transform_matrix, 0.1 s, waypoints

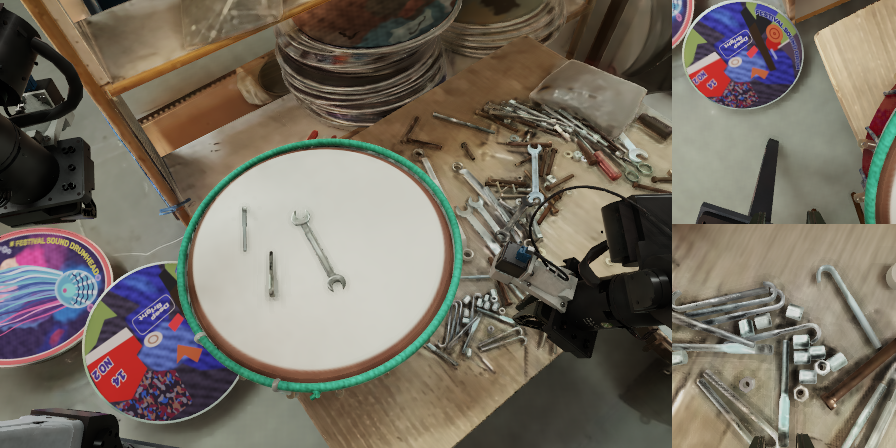R 259 -185 48, 17 52 -84, 95 -32 0, 15. L 234 332 251, 22 9 -97, 33 -94 -1, 20. Camera -8 -26 655, 53 15 -84, 15 -98 -8
right matrix: 0.273 0.946 0.173 0.259 0.793 -0.323 0.516 -0.185 0.544 -0.004 -0.839 0.048; gripper: 0.015
left matrix: 0.917 0.332 0.219 0.234 0.320 -0.943 0.089 0.332 0.236 -0.012 -0.972 0.251; gripper: 0.020

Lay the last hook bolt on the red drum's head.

right matrix: 0.308 0.935 0.178 0.260 0.794 -0.355 0.494 -0.183 0.525 -0.011 -0.851 0.033
left matrix: 0.916 0.335 0.220 0.234 0.323 -0.942 0.089 0.332 0.237 -0.010 -0.971 0.252
